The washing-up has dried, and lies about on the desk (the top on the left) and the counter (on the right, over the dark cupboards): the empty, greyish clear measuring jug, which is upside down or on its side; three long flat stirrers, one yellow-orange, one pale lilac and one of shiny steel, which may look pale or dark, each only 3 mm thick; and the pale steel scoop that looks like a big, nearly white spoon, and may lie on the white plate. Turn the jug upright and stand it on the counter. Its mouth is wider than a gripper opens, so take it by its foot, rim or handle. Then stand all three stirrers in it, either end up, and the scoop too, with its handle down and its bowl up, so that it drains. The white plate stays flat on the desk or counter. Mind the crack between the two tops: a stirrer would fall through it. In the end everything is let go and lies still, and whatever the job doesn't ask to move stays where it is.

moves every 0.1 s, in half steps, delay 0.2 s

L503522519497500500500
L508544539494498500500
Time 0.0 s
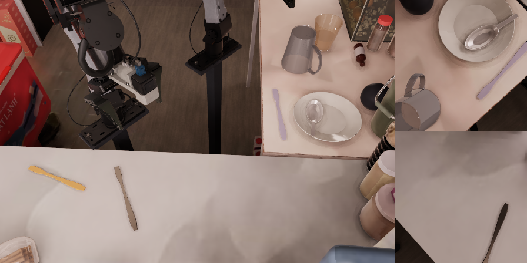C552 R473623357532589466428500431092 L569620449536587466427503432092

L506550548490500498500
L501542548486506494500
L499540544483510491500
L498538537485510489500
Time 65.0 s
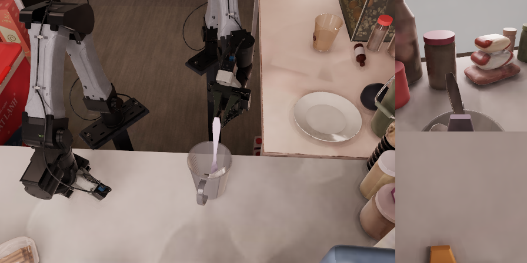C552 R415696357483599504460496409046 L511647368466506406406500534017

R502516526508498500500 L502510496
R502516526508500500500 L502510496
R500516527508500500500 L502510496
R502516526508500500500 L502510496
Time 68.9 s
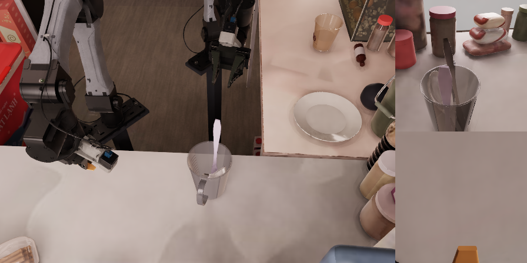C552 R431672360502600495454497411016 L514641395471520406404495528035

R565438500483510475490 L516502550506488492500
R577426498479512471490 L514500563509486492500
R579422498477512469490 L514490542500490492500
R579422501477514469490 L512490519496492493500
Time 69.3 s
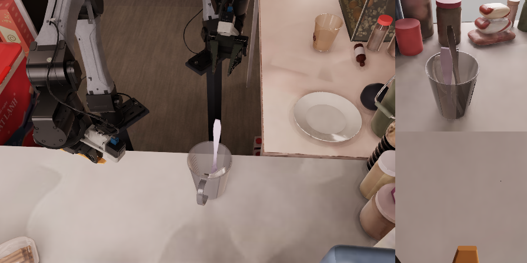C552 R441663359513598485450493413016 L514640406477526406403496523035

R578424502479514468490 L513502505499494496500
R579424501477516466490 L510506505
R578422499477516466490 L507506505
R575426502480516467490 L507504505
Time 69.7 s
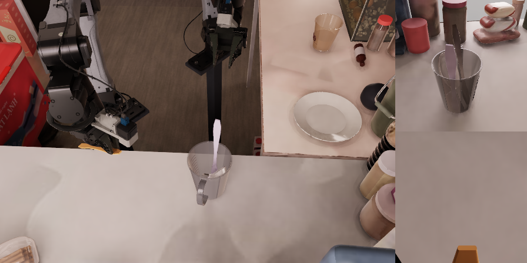C552 R453654359524593474446491416016 L515639409481525405402499519035

R573426503480516467490 L506502503
R573426503482516465490 L504500502
R568428503482516468490
R564428501482518468490
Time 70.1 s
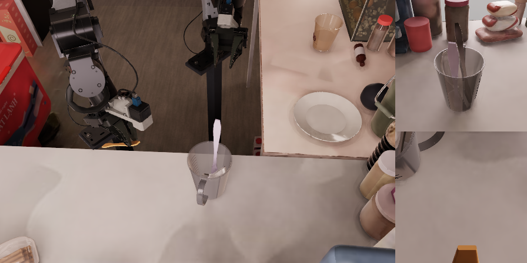C552 R466645358537585463441490420016 L515639409482526405402499519035

R564428501480520469490
R555432501483520472490
R552434501483522472490
R554430497480524469490
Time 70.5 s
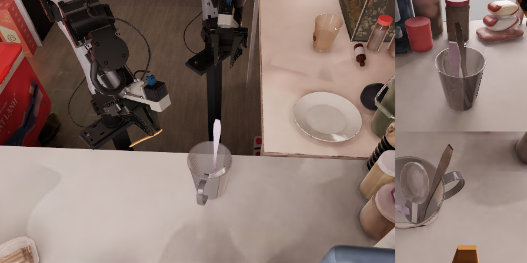C552 R478638358547576455439492422016 L516639409482526405402500518035

R548432497480522472490
R547438495482524471490
R546442494481524474490
R543452493484522477490
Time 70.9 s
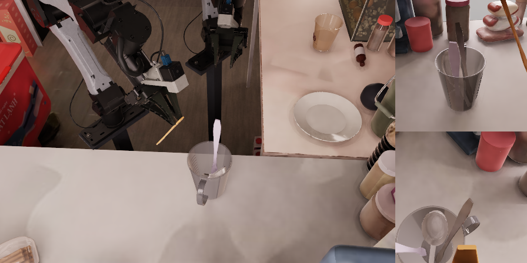C552 R491628358556562445434494426016 L516639409482526405402500518035

R519474491492520485490
R515476489491518487490
R515476492491516487490
R519480497492514488490
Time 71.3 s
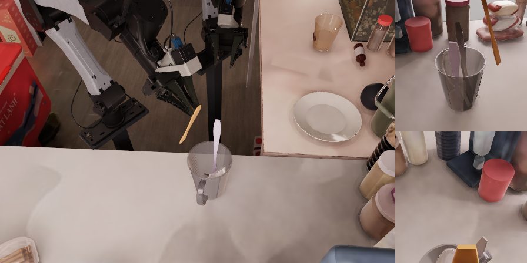C552 R499623358559551438429496429016 L516639409482526405402500518035

R513488496495512491490
R509490495495512491490
R507490496495510494490
R506494497496510496490
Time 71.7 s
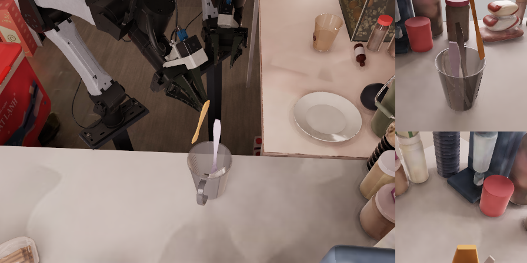C552 R504618357560544433426498432016 L516639409482526405402500518035

R507496499496510496490
R507492499495508494490
R501494499496508496490
R496500498499508499490
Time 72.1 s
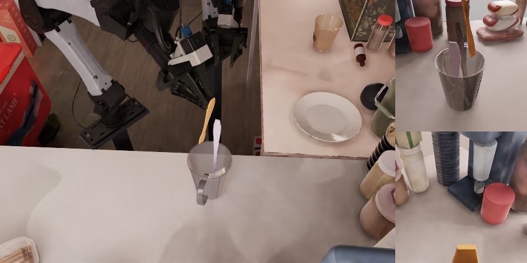C552 R507617357560541431425499434016 L516639409482526405402500518035

R494504500499506499490
R494502500
R494504500
R493506501
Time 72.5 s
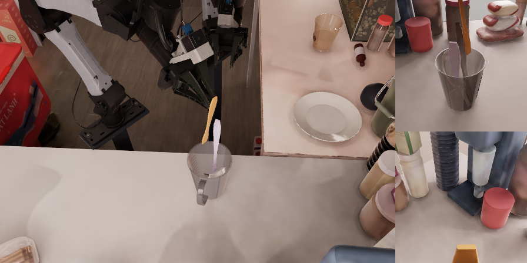C552 R508616357560538430424500435016 L516639409482526405402500518035

R493502501
R496498501
R496496501
R496494501
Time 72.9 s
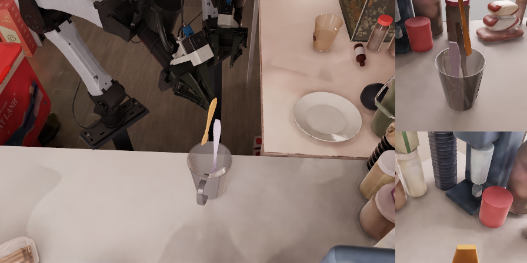C552 R507617357559538429423499436016 L516639409482526405402500518035

R497494503
R497494503
R499496501
hold
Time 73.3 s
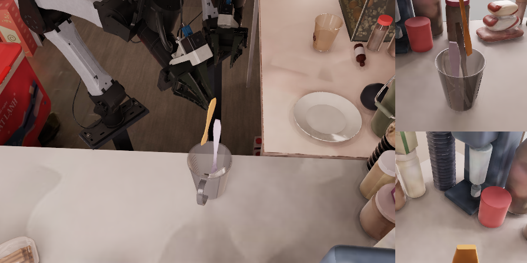C552 R507617357559538428423499436016 L516639409482526405402500518035

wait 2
R501530499
R503562497
R500566500
R499572499503500506490
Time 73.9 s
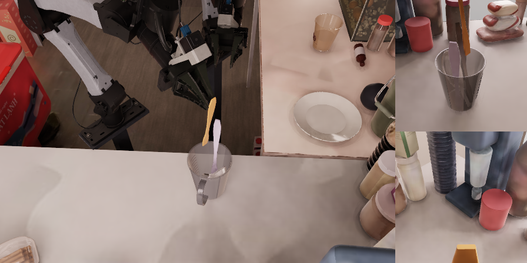C552 R507618357559536428423500436016 L516639409482526405402500518035

R500570497
R499560499
R499566499
R500560497
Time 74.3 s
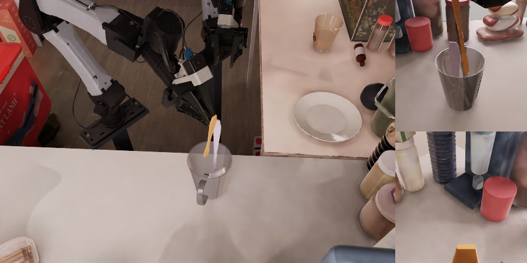C552 R507631357559537428423500436016 L516639409482526405402500518035

R499564496
R497548497
R499542496
R503540494
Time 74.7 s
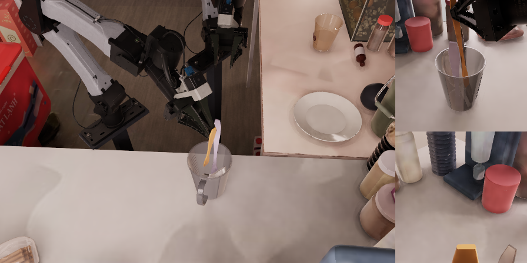C552 R507639357559536428423500436016 L516639409482526405402500518035

R503544494503500506490
R502544496504500507490
R500538494503500506490
R500534494
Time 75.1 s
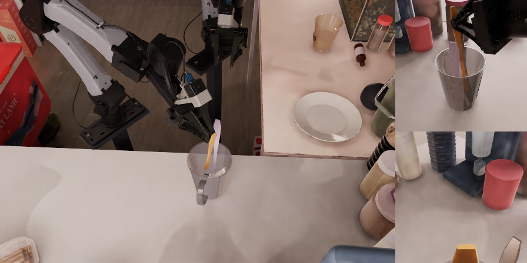C552 R507644357559536428423500436016 L516639409482526405402500518035

R502534496503500506490
R502534496503500506490
R500532494503500506490
R500526494503500506490
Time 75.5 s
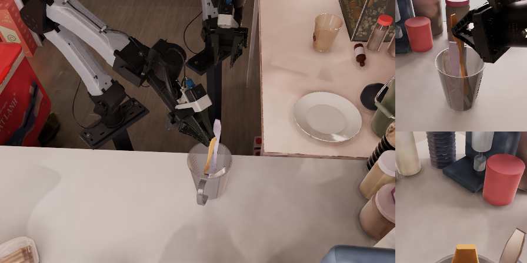C552 R507647357559536428423500436016 L516639409482526405402500518035

R502520496503500506490
R502516496
R500514494
R500514494
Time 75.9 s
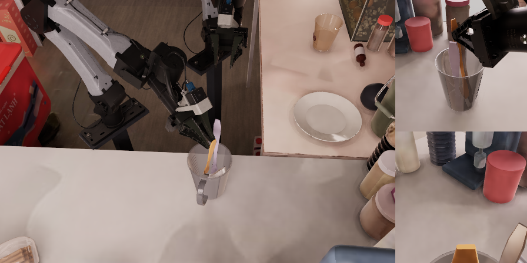C552 R507649357559536428423500436016 L516639409482526405402500518035

R502516496
R501512499
R501508499
hold
hold
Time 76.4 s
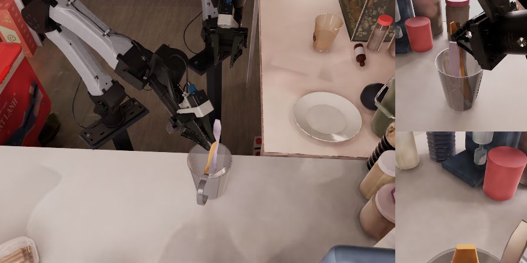C552 R507650357559538428423499436016 L516639409482526405402500518035

hold
hold
hold
R500500500500498500521
R500500500500498500521
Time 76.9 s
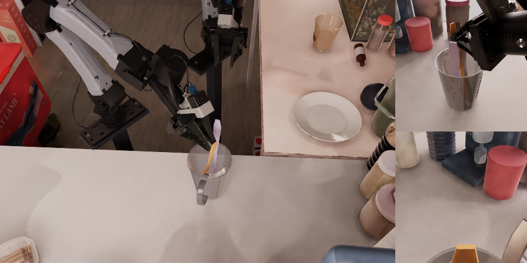C552 R508651357559538428423499436016 L516639409482526405402500518035

R500500500500498500517
hold
hold
hold
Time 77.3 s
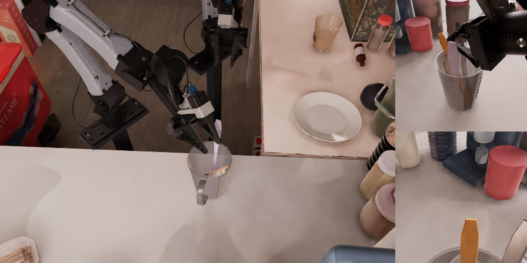C552 R508651357559538429423499436036 L516639409482526405402500518035

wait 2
R482470519
R464442541
R455404555497502494500
R459372556494504487500
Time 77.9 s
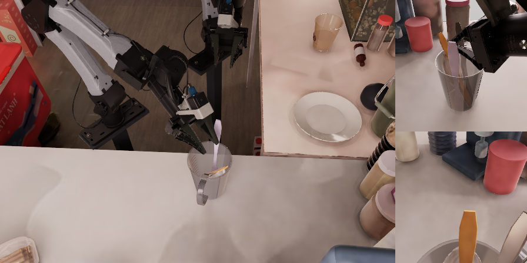C552 R507652357559540430424498435036 L516639409482526405402500518035

R459350551492506483500
R455344549492508483500
R469380528494510481500
R483418508494510481500
